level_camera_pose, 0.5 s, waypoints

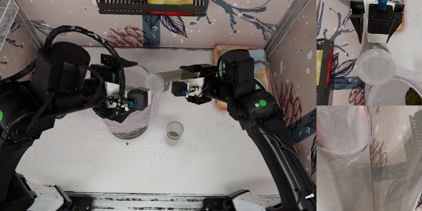R 84 555 365, -66 49 57, 7 -72 69, 54. L -54 447 273, 67 54 51, -3 70 -71, 95. Camera 915, 2 90 44, 100 -2 0
R521639341434549557507428569054 L487612318567554551497570429095

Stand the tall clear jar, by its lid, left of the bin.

R521639342434548557507428569013 L499621325566555551498570429096
